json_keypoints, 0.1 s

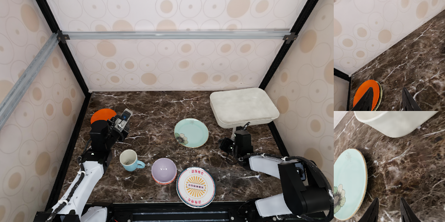R 345 -237 47, 71 21 -68, -24 -83 -50, 31. L 367 246 231, 92 -26 -30, -38 -81 -45, 40. Camera -116 67 894, 62 -2 -78, -2 -100 1
{"right": {"points": [260.8, -262.3, 128.0, 351.5, -215.9, 59.6, 339.4, -258.5, 33.8]}, "left": {"points": [256.9, 277.6, 266.1, 355.8, 221.6, 217.2, 378.4, 270.3, 244.1]}}

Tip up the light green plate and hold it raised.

{"right": {"points": [259.4, -250.6, 136.6, 347.8, -191.9, 75.3, 332.4, -225.4, 41.4]}, "left": {"points": [260.0, 253.8, 272.1, 346.6, 187.4, 213.9, 378.0, 225.9, 247.7]}}
